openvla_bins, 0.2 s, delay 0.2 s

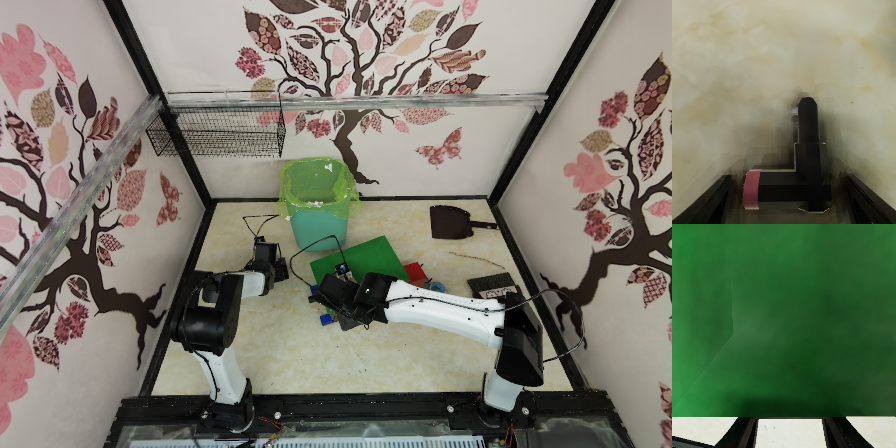R 48 224 784, -3 29 96, 93 -33 13, 46. L -227 154 1016, -15 2 99, 97 -19 15, 82. Camera 889, -1 -64 -76

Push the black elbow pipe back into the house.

128 128 128 127 129 128 0 128 128 128 128 128 128 225
